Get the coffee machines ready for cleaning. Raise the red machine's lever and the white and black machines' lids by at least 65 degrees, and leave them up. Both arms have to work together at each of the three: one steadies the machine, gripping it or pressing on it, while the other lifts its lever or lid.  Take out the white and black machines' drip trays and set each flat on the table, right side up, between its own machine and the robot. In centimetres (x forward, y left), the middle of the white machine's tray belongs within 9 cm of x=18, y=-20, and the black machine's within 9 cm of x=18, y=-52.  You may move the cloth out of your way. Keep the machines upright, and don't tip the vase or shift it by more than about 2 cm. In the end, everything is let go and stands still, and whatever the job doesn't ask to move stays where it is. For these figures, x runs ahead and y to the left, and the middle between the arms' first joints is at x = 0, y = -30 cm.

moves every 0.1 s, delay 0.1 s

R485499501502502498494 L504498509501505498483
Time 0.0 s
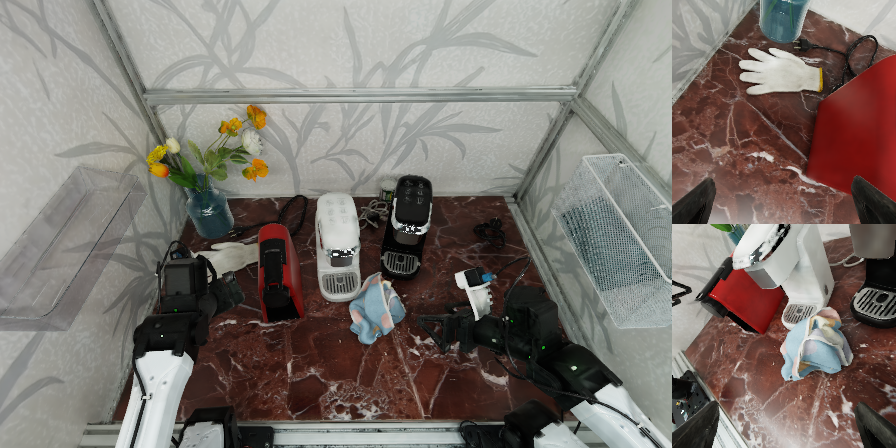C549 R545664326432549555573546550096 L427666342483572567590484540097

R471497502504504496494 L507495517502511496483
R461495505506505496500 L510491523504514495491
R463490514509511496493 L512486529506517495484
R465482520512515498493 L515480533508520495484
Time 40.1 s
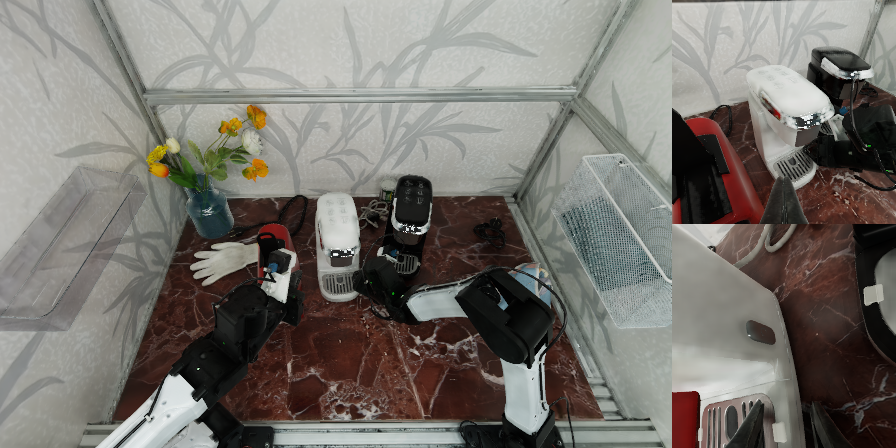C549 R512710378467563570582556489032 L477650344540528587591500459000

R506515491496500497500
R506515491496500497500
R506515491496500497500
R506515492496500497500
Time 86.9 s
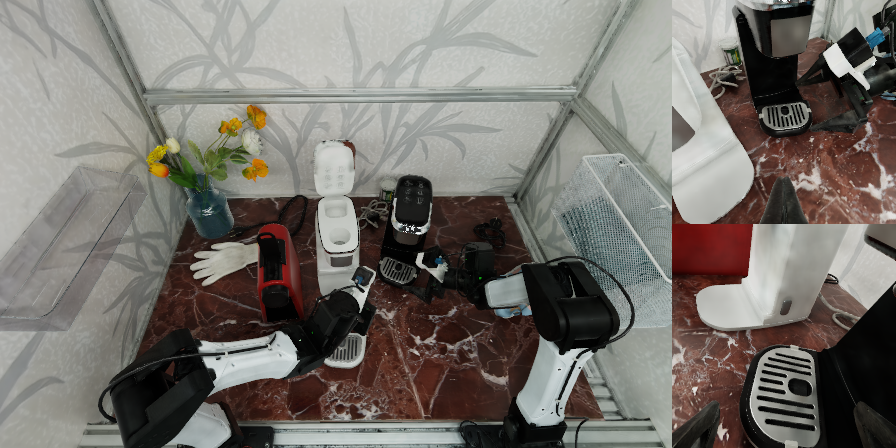C549 R545701376419538545537474589095 L515679349551540576583500444000

R494508503498502494500
R500517500498502496500
R500522500499502497500
R499520500
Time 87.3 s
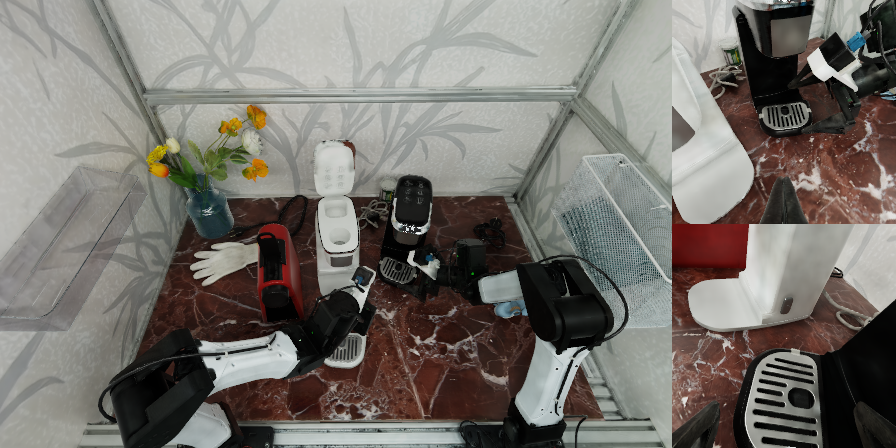C549 R543703378421542544536474590095 L515679349551540576583500444000

R500512504500502499500
R501504506500502500500
R502503508500502501500
R501502510499502502500
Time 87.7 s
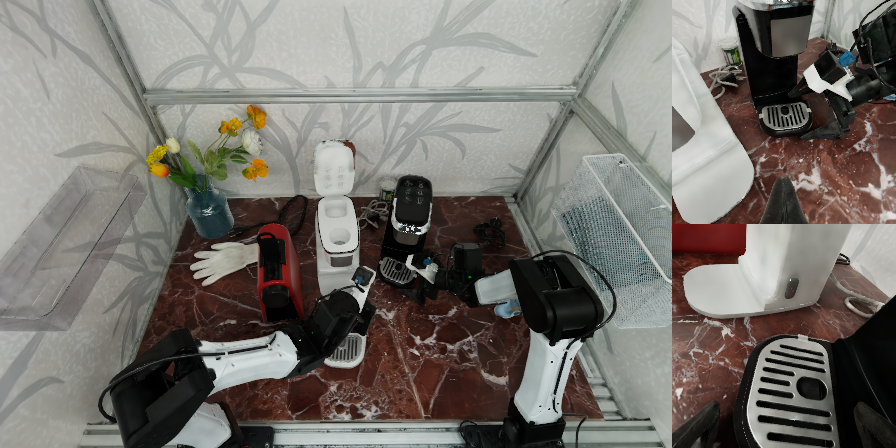C549 R543708378421544543537476590095 L515679349551540576583500444000

R500504507496504503500
R500505505493505505500
R500504502493505505500
R500504502492506506500
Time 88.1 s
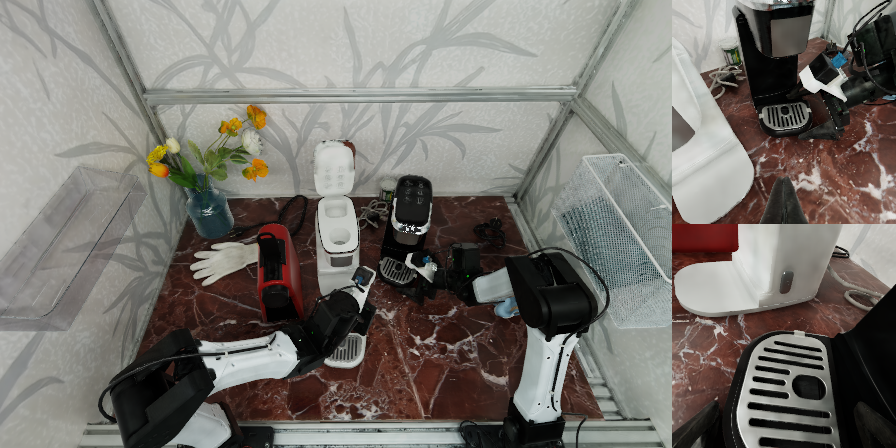C549 R543711379422545543539482590095 L515679349551540576583500444000

R500504502492506506500
R499505502492506506500
R500503501495505504500
R500502500497503502500
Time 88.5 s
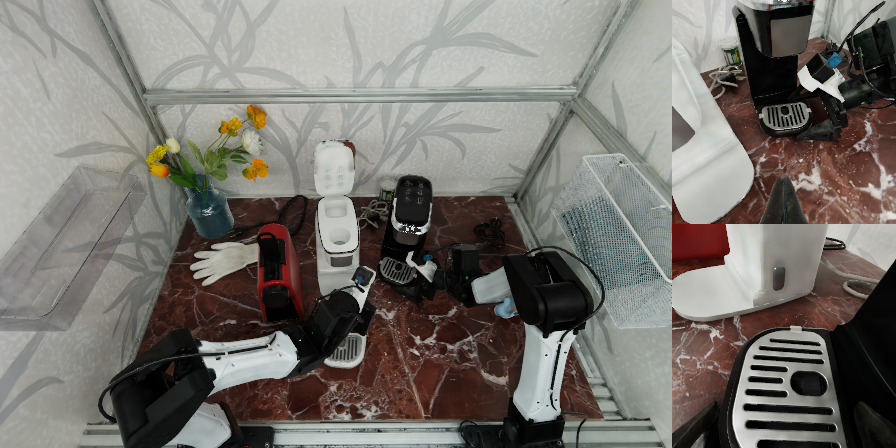C549 R543712380421544544544490589095 L515679349551540576583500444000

R500501500498502501500
hold
R500502500499502501494
R500502499499501500494
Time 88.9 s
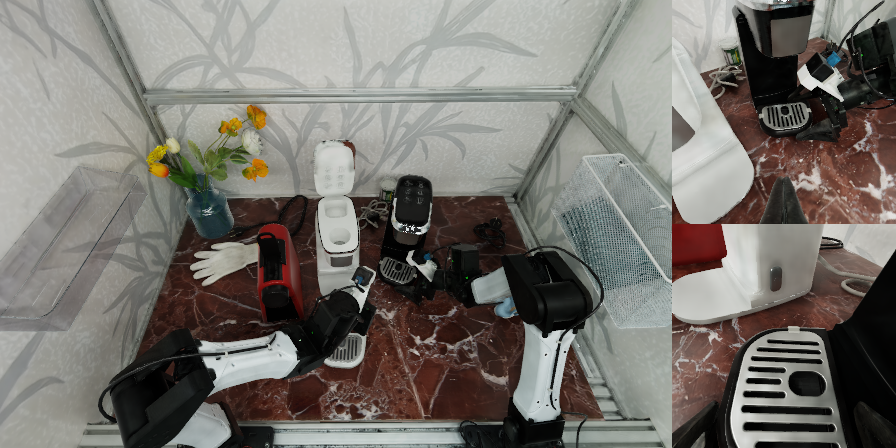C549 R543712380421543544545492589094 L515679349551540576583500444000

R500502499499501500488
R500502498499501500488
R500502498499501500488
R500502498499500499488
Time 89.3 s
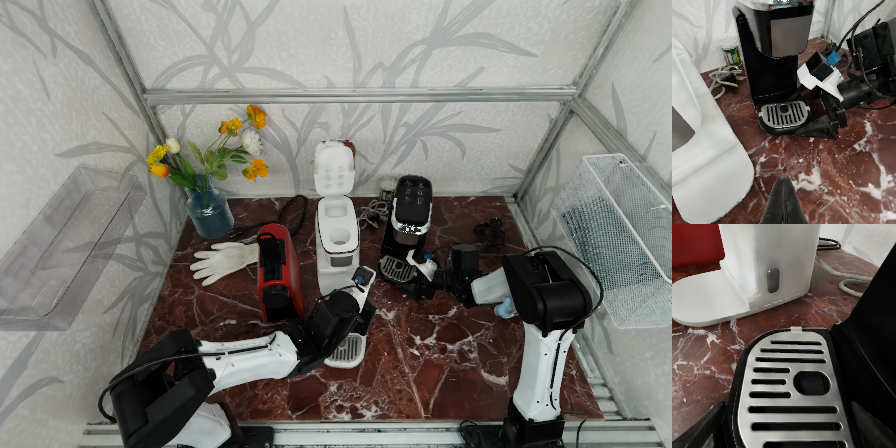C549 R543712380421543545546493588084 L515679349551540576583500444000

R500502498499500499494
R500502498499500499494
R500502498499500499494
R501502499499500499504
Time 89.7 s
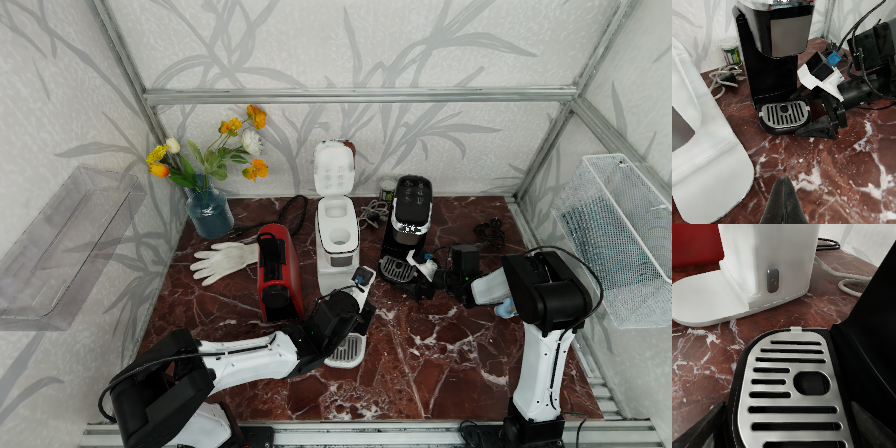C549 R543712380421543545546493588084 L515679349551540576583500444000

R501502499
R501502499
R500502498
R501502499
R501502499
R501502499
hold
R504493491
R508485483
R511479473
R514473472
R517474472504499502500
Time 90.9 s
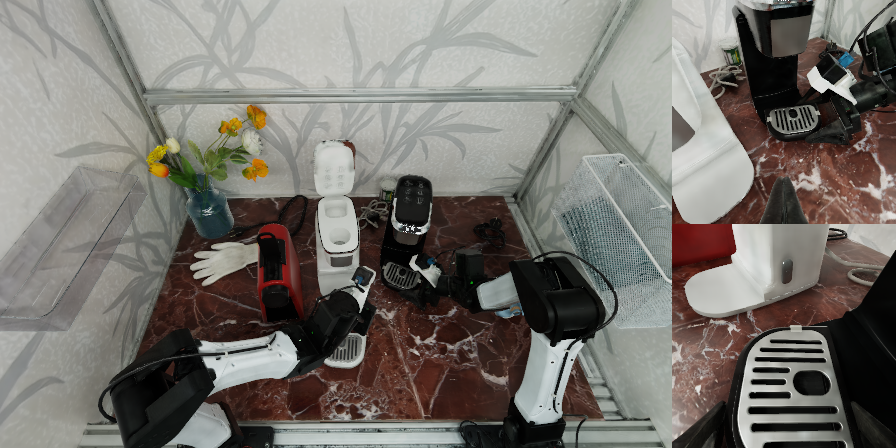C549 R546711372423547543547497588084 L515679349551540576583500444000

R519474472507499503500
R514476479509498504500
R512476478510496504500
R512476477511495505500
